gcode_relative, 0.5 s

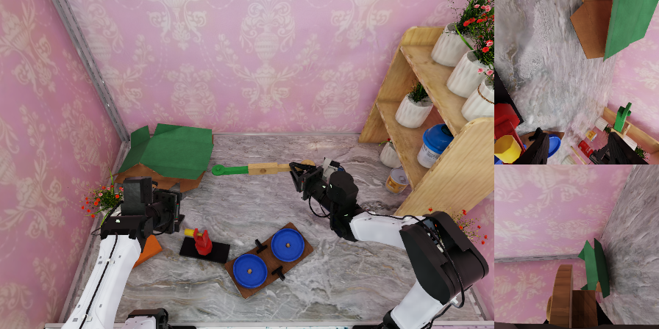R 428 -69 192, 81 58 -11, -9 -6 -99, 17. L 305 255 178, 64 -34 -69, 70 -11 70, 58. Camera -117 69 891, 62 0 -78, 0 -100 0

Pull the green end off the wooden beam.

T1 G91 G1 X-0.1 Y0.4 Z-4.0 A-0.4 B0.5 C0.4 S11.0
T2 G91 G1 X17.9 Y-23.2 Z13.5 A-3.7 B-19.2 C0.6 S58.9
